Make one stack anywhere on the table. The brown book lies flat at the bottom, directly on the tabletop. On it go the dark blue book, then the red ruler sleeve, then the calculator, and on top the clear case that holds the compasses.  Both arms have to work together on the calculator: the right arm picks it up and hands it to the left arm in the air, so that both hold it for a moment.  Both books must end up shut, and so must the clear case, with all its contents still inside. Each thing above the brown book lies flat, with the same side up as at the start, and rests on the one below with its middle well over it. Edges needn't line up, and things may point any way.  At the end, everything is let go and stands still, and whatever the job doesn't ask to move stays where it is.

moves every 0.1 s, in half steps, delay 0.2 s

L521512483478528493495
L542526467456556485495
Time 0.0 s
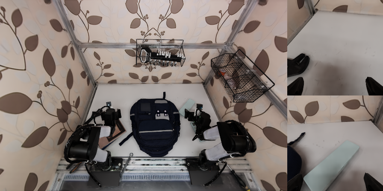C550 R592698378499531595600505500093 L435699377476547585597506524094

L554518454443576478491
L568506449443586472494
L569502448446584472491
L562498444450580473494
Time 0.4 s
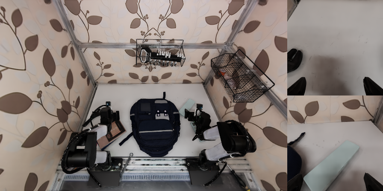C550 R592698378499531595600505500093 L437700374496562578600501504085

L551490446456574472491
L543488450457570474494
L538490449457568474494
L539488447457568474500
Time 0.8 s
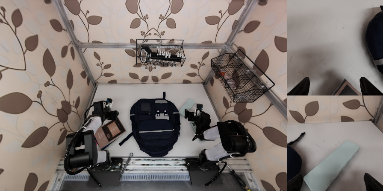C550 R592698378499531595600505500093 L441698371527576560596487473074

L535484446458568472500
L535482443458566472500
L533482442457564471500
L533480442455564470500
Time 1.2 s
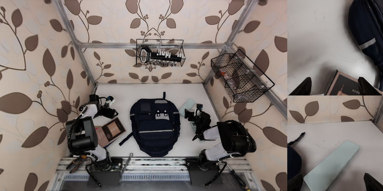C550 R592698378499531595600505500093 L443696370547582533583472451070

L530480442454564468500
L529478441452562467500
L525490466458552472500
L522500492465542477500
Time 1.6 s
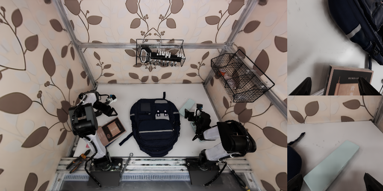C550 R592698378499531595600505500093 L444696369559581503563457435070

L522498489474528482500
L520490475478518485500
L518480458480510489500
L515478466483506492500
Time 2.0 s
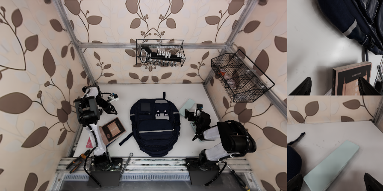C550 R592698378499531595600505500093 L444699373563576484547446430070

L512482472485504493500
L511482473485504493500
L510484475487504494500
L510488477488502493500
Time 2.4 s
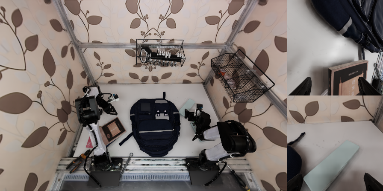C550 R592698378499531595600505500093 L445698371564575481545444430070

L508494483489502494500
L506496489492500497500
L505498494
L504498495
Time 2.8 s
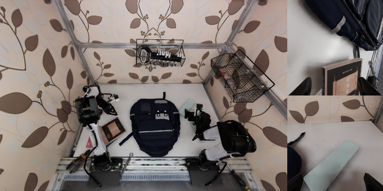C550 R592698378499531595600505500093 L446697369565573477542441432070

L502498497
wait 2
L502518497494500495500
L504536495489500491500
L502552494486502489500
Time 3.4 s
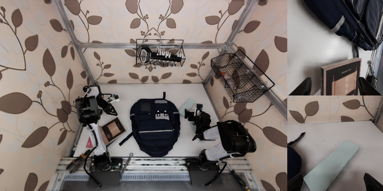C550 R592698378499531595600505500093 L446697368565572476542440432070

L501558496487502487500
L500558497490502487500
L501556498493502487500
L504538495496502489500
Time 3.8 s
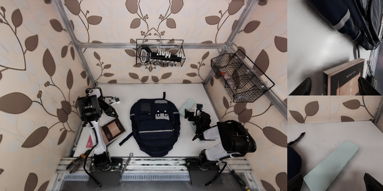C550 R592698378499531595600505500093 L447705367568566469538432438070

L505522494499502492500
L510508487499500492500
L516506477496500492500
L518504471493500492500
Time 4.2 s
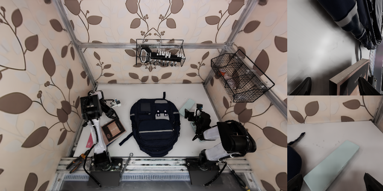C550 R592698378499531595600505500093 L448711365570561464534427441070

L518502474495500491500
L516498480498500493500
L515496484499502494500
L513494487
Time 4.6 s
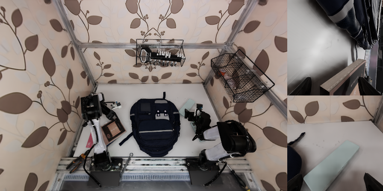C550 R592698378499531595600505500093 L450712361573556461531422446070

L509492492502502497500
L505492494
L502492497
L502492497
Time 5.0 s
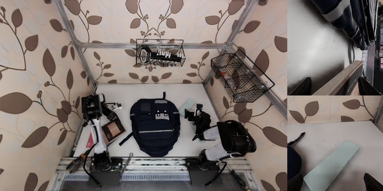C550 R592698378499531595600505500093 L452712359574553460529420448070

L502492497
L501494498
L500494500
L499494504
L498496503
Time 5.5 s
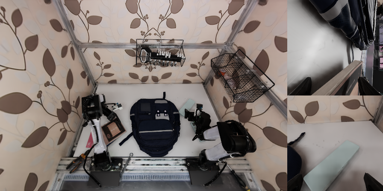C550 R592698378499531595600505500093 L453712358575552459528419448070

L498498503
hold
hold
hold
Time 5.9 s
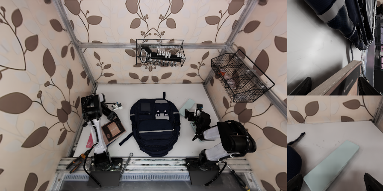C550 R592698378499531595600505500093 L453711358575553460528420447070

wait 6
L498504503500500500460
L496506505500500500460
L496508505500500500478
L495510506
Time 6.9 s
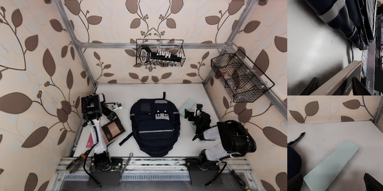C550 R592698378499531595600505500093 L453711358575553460528420446042

L495504506504500501495
L495498506506500502495
L493486505508500503490
L495478503511500506493
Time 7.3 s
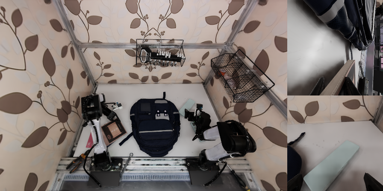C550 R592698378499531595600505500093 L453710358575553460528420447030

L496462499515500510489
L497456495520502511491
L499450492521502512488
L500454490523502513492
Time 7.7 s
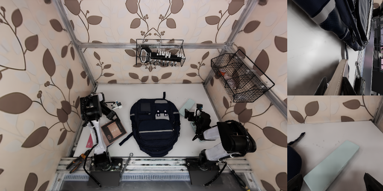C550 R592698378499531595600505500093 L453705357575554462530421447021

L504458482520502513491
L509462479521502512493
L514466473520502513487
L518468471518500512487
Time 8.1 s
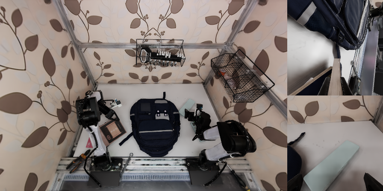C550 R592698378499531595600505500093 L454695353572561467534427441014

L513458480508486509488
L507448491501472506490
L502442497492462501490
L505438497487456497490
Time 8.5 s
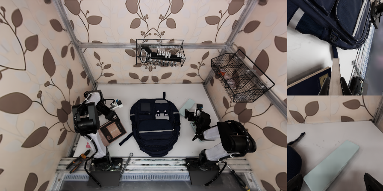C550 R592698378499531595600505500093 L456689350568569475538438431014

L507452498485462493490
L508468496483472492490
L511482496482480491490
L509488495485484490490
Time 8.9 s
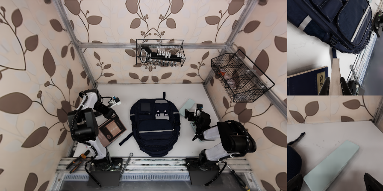C550 R592698378499531595600505500093 L455681350568572486548442435014

L509488495485486490490
L509490495487488490490
L509490495489490491490
L507492495491494493490
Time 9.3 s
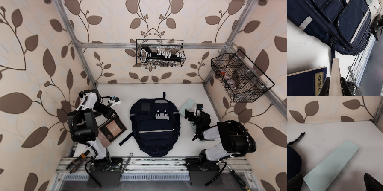C550 R592698378499531595600505500093 L456681350569571487550440438014

L504496495492496497490
L502498494
L501500496
L502500494
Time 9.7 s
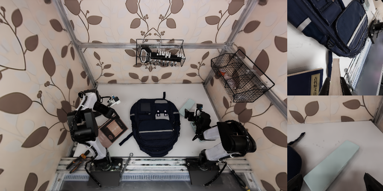C550 R592698378499531595600505500093 L457680350572569488551437442014

L501500496
L499500494
L501500496
L501500496
L501500496
L501500496
L499500494
L484496546495476491490
L466494598491450483490
L449492645490430474490
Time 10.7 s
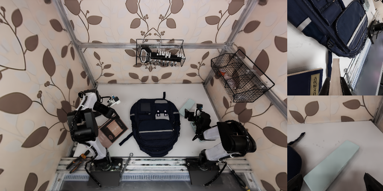C550 R592698378499531595600505500093 L456680351572568488551436443014

L439490671496424473490
L434490683506426477490
L428490688511428480490
L421488693516428482490
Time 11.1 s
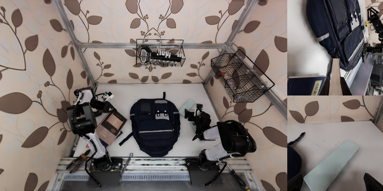C550 R592698378499531595600505500093 L449680366580560503558424471014

L416484699520428485490
L415478703525428484490
L413470709531428486490
L416464709534428486490
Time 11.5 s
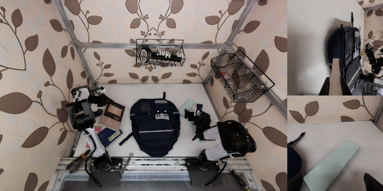C550 R592698378499531595600505500093 L438683388578555528558419498014

L418458706538428487490
L426466696537428486490
L431476693534426489490
L441494683531428489490
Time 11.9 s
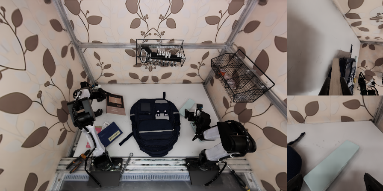C550 R592698378499531595600505500093 L429687410568551552549415520014

L456504677532434492490
L474504645536454500490
L482490619543474511490
L484470594550490517490
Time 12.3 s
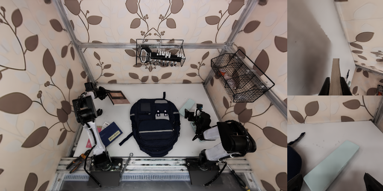C550 R592698378499531595600505500093 L424701427554552566533415541014

L487488574547498522490
L489498555538500520490
L490506545531498519490
L489506540526496518490
